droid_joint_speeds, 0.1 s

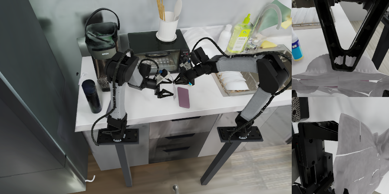R joints 41 89 57 -20 -26 56, 251 4 145, 14 70 -70, -4 -70 -71, 8. L joints -25 105 36 32 63 33, 256 24 94, -5 -96 -27, -100 5 2, 92. Camera -481 180 902, 64 -1 -77, -2 -100 0

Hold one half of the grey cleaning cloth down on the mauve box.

[-0.17, -0.12, -0.25, 0.04, -0.10, -0.15, 0.96, -0.21, 0.23, 0.04, 0.40, -0.18, -0.25, 0.00]
